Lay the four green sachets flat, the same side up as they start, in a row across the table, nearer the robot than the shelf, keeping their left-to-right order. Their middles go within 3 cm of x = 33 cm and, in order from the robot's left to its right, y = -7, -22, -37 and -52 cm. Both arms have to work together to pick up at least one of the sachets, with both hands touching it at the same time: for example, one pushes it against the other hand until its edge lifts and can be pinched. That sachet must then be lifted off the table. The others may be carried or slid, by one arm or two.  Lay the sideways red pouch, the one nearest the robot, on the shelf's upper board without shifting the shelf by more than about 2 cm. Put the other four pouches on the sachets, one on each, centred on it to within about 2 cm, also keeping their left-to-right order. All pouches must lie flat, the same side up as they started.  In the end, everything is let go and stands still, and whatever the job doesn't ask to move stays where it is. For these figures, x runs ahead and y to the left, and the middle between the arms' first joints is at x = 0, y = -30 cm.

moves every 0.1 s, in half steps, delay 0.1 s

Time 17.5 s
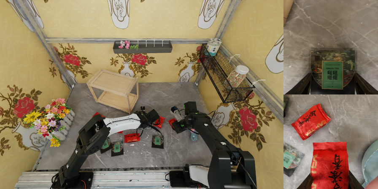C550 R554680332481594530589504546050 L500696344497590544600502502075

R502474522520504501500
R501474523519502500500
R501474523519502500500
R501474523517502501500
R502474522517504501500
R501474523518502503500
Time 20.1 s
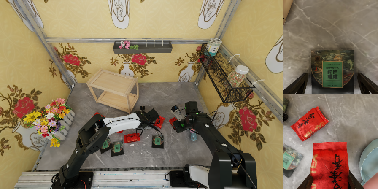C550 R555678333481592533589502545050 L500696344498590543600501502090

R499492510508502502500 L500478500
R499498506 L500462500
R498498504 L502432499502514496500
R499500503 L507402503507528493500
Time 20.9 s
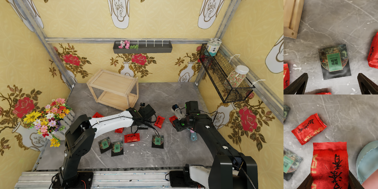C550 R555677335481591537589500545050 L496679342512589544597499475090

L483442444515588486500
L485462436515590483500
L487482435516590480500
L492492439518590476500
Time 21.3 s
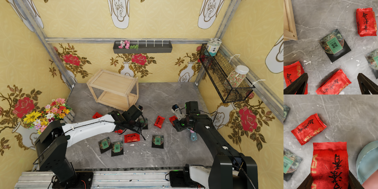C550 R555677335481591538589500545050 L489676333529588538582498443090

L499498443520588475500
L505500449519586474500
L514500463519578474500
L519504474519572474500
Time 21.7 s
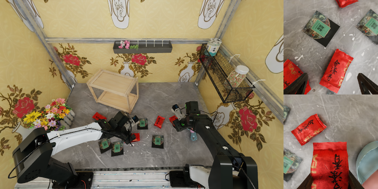C550 R555677335481591538589500545050 L481683321546586523551496414090

L526506486517564475500
L529506493515556476500
L532504501515546479500
L526510500511540484500
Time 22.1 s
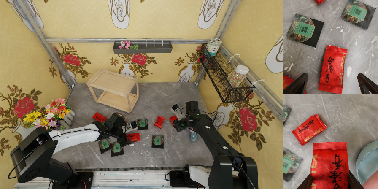C550 R554677335481591538589500545050 L481687320557581514527498404090

L523504499507530486500
L522498500506522487500
L519492500504514488500
L519490500502510489500
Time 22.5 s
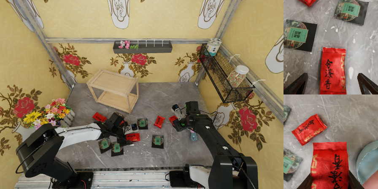C550 R554677335481591538589500545050 L482688320560580510517500401090

L516492499501506490500
L514494500499504491500
L513494499499504491500
L513494499499504491500
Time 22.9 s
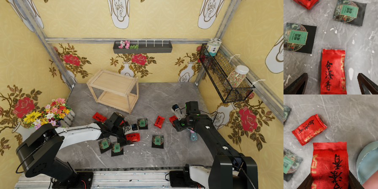C550 R554677335481591538589500545050 L482688320560579510516501401090

L512494500499504491500
L512494500499504491500
L512492500500504493500
L512492500500504493500
L513492501500504493500
L512492500498504494500
L512492500498504494500
L513492501498504494500
L512492500498504494500
L512492500497504492500
L513492501497504492500
L512492500498504494500
L513494501498504494500
L513492499498504494500
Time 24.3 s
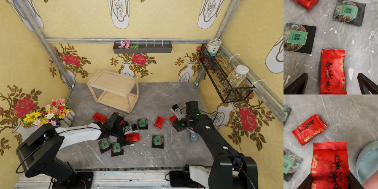C550 R554677335481591538589500545050 L482688320561579510515501401090

L513494499498504494500
L514492500498504494500
L513492501498504494500
L513492501498504494500
L513492501498504494500
L517494501498502494495
L523494502498502494495
L527496504500502493493
L529494508502502492493
L528496511502502492493
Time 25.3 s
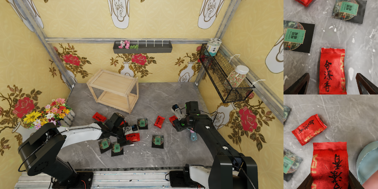C550 R554677335481591538589500545050 L482690319560580509515499401083

L527498509502502492493
L526508507504502491493
L526514507502502489493
L524520504504502491493
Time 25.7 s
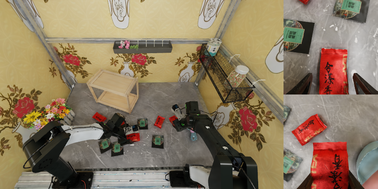C550 R554677335481591538589500545050 L483693320560580509515500401072

L518526498500502493493
L517522496500502493493
L516518499500502493493
L515514498500502493493
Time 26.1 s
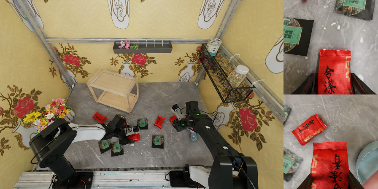C550 R554677335481591538589500545050 L484697321561579509515500401062

L510518494498500497493
L504520491497500499493
L501522490496500500493
L498522489497498502493
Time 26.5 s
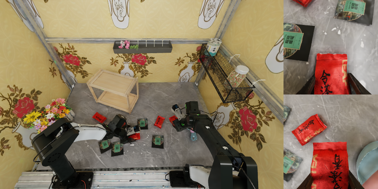C550 R554677335481591538589500545050 L486696322564576510514501401052

L496522491495498503493
L494492490496498505493
L494462490496498505495
R482500502500502500500 L492422491496492505495
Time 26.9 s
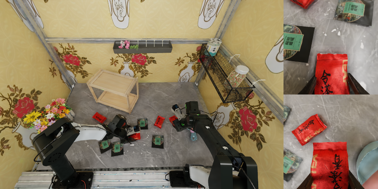C550 R554677335481591538589500545050 L486696321564576509514500401050

R467500504500506500500 L494382499498486501507
R438500511499514498500 L488346526504474495500
R415498519501522497500 L475336542504464495500
R388498529503534498500 L446352561499456498500
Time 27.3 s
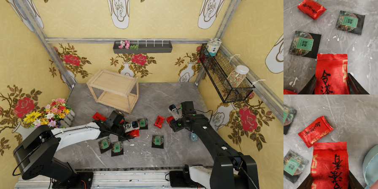C550 R545677334480591536589502545050 L485676323564575516521503402050

R374496540503546498500 L425368576497450499500
R364490554508556497500 L410384586494450499500
R361484561511560498500 L407390585494452499500
R371496559512562500500 L409386587498454497500
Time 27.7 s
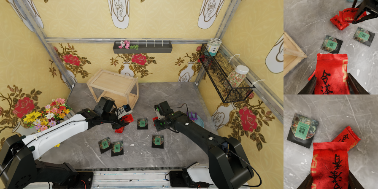C550 R521678336487593535594501533050 L472658338559574532545502411050

R381508552512560500500 L411382588500454496500
R410534541511556498500 L414382588501454494500
R432552534509550496500 L415390590500456496500
R467562526509540496500 L424406603498456497500
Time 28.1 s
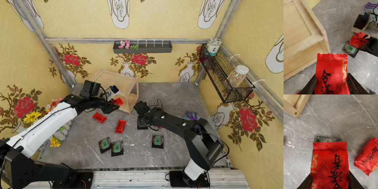C550 R502683341495593538599500512050 L458638354552571548565504424050

R484564527511532498500 L432416612495454496500
R493550526512522500500 L459436629495454496500
R497546521511514498500 L481452641497452495500
R500536514509508496500 L507482640497454495500
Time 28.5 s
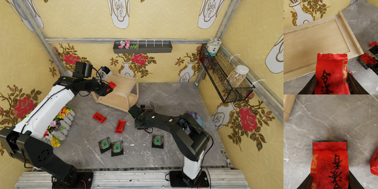C550 R500691342499592538600501501050 L451627372543570557578503438050

R501526513508506495500 L520508635498454494500
R500516512508504495500 L525532610500456496500
R500512512508504495500 L528546589501460494500
R502512511507502493500 L523548561504464495500
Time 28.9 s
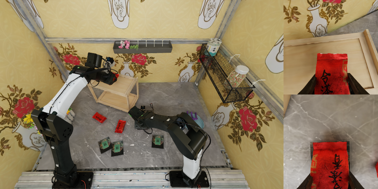C550 R500693343498592539600502499050 L454633394530573562590501456050

R504512507506502491500 L513542551510468494500
R504512507506502491500 L506528539515476493500
R504514507506502491500 L506526532513482494500
R503514505505502492500 L507502526515488493500
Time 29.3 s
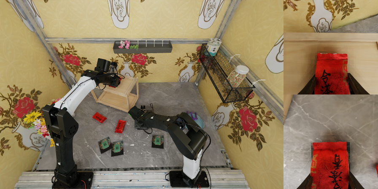C550 R500693343498592540600502499050 L454643398523574564594500465050

R505514504505502492500 L507488519513492494500
R505514504505502492500 L508490512509494496500
R505514504505502492500 L506490506505496497500
R503512505505502492500 L507490503505496497500
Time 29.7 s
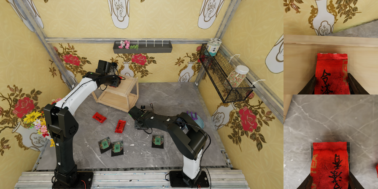C550 R500694343498592540600502499050 L455643400522571567595501468050

R503512505505502492500 L507490503505496497500
R503512505505502492500 L507490503505496497500
R503512505505502492500 L507490503505496497500
R503512505505502492500 L506490501503496498500
R503510505505502492500 L506490501
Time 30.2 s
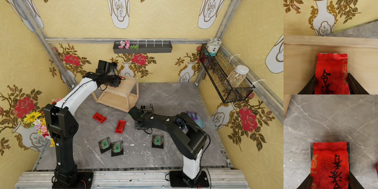C550 R500694343500592540600501499050 L455643400522570567595501468050

R502504506504502495500 L507490500
R502500506 L506490501
R500498504 L506490501
R499498506 L507490500
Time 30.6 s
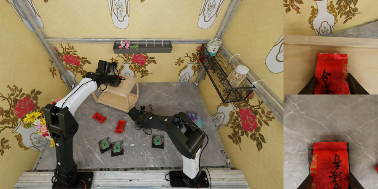C550 R501695343502591541600499498050 L455643400522570567595501468050

R499498506 L507490500
L507490500
L507490500
R499498503 L507490500
R499498503 L506490501
R498498504 L506490501
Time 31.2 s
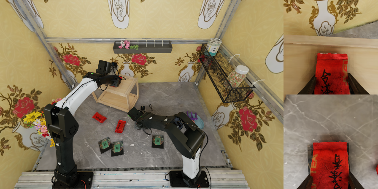C550 R501695344502591541600498498050 L455643400521570568595501469050

R499498503 L504490502
L504490502
R498498501 L504490502
R498498501 L504492502
L503492501
L504492502
L503490501
R498496501501500502540 L503490501503500498540
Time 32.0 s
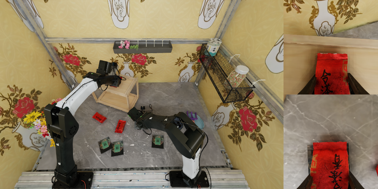C550 R501695344502591542600498498050 L455643400521570568595500470050

R498496501501500502540 L501490502503500498540
R498496501501500502525 L501490502504500500525
R498494501 L501488502
R498478501 L500470500
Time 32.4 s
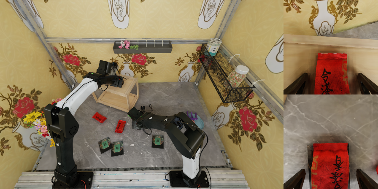C550 R501695344502591542600498498091 L455643400521570568595500470090

R500462500 L499452498503498498500
R494422499503494501500 L494416490502484499500
R491386496507488503500 L489388483501472497500
R453366478513480506500 L463398445494456499500
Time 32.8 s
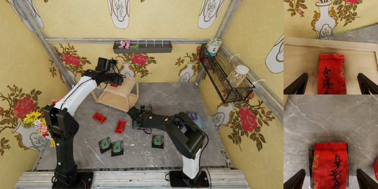C550 R500690344502591542600498499091 L456631400519567571597499474090

R420368456517474504500 L432434408485444498500
R387412435515470502500 L399496375474436500500
R378452424513470499500 L381504358478430500500
R380482425513476499500 L385532365487428499500
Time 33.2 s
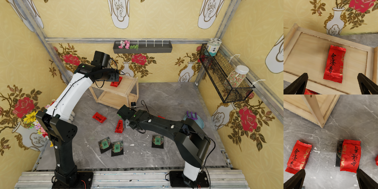C550 R484674338491586550599503514091 L448625388504573568600498496090

R379500433515480498500 L398554385496428498500
R375506435515480498500 L418598417498428497500
R370502438517480501500 L434622445500428496500
R375504445517482504500 L446632463502428496500
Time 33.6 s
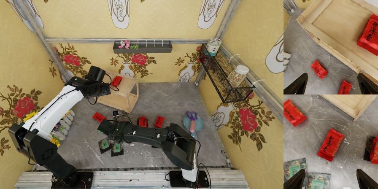C550 R462675324483583553596500530091 L434638367482579558596500529090

R383510451518482505500 L452632469507428496500
R405532463517484504500 L457620473509430496500
R422548474515486505500 L459618476508434497500
R451558491515488505500 L465614482506440498500
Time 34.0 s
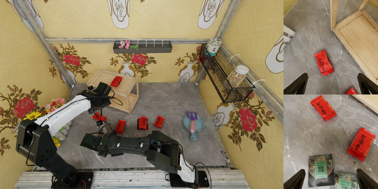C550 R442681313476579557591499541091 L427663359464582545579500562090

R468558502513488506500 L468612483503444501500
R484548508510490505500 L474596488501452502500
R489544509508492505500 L477584491502458503500
R488530508507494503500 L481568493500466504500
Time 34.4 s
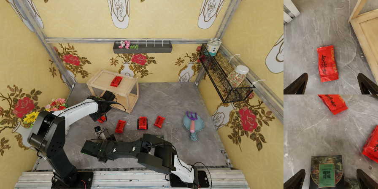C550 R440689313472576559590499544091 L425678357457583536564500577090

R493520507 L483556492500472504500
R494510506 L484538494499480506500
R499508506 L486524493497488507500
R502510503 L486512493497492507500
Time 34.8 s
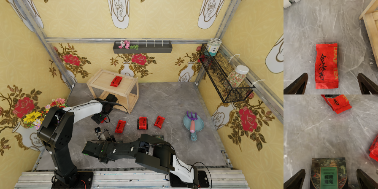C550 R438691313470574559589500546091 L424686357454583531554498584090

R505510504 L486506493496496509500
R505512504 L486506493496498509500
R507512503 L486506493496498509500
R507512503 L486506493494498509500
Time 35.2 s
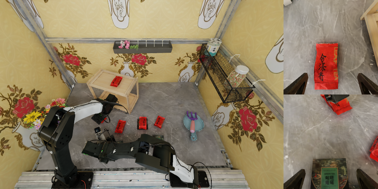C550 R438691313469574560589500546091 L424687357454583532552496585090

R507512503 L485506491494498509500
R507512503 L485506491494498509500
R505510504 L485506491494500509500
R505510504 L485506491494500509500
R505510504 L485506491494500509500
R505510504 L485506491492500510500
R505510504 L484506489492500510500
R505510504 L485506491492500510500
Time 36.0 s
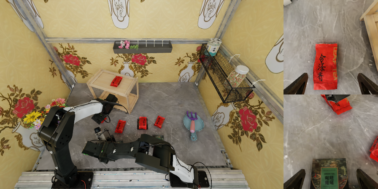C550 R438691313469574560589500546091 L424687357454583532552496586090

R504508502 L486506490494500509500
R504506502 L486506490494500509500
L486506490494500509500
L486506490494500509500
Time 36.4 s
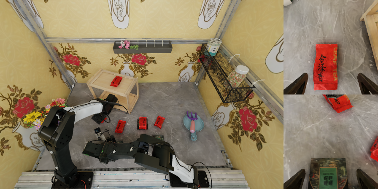C550 R438692313470574560588498547091 L424687357453583532551496586090

L486506490494500509500
L488506489493500507500
L491506489494500506500
L493504493495500503500
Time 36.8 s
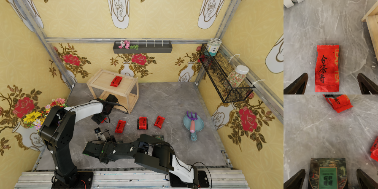C550 R438692313470574560588498547091 L423687357451582531551499586090

L494502494
L497502495
L497502495
L497502495
L498502497
L498502497
R496502498 L491504494498500501495
R492504495 L487504491498500501495
R492510495 L486506490498500501494
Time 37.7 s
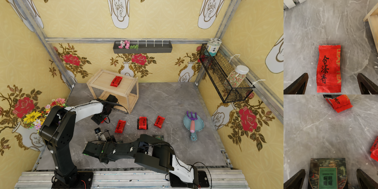C550 R439693313470574560588498547091 L423688356451582530551500586087

R492516495 L490502495500500500494
R491514496 L492504503502500499494
R491510496 L494508506503500498494
R491506496 L494520506503500498494
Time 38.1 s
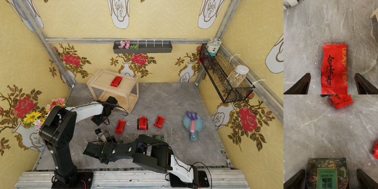C550 R439695313471575560588497547091 L422690354450582528551502586079

R492506495 L494530506
R495504496 L495534508
R495504496 L495534508
R497504495 L495524508
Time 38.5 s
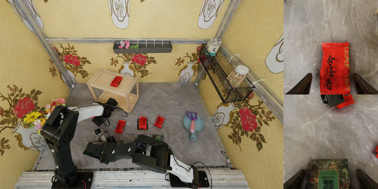C550 R438696313470574560588498547091 L421694354450582528551502586075

R497504495 L495518508
R497504495 L495510508
R498504494 L497506507
R497504495 L496504505
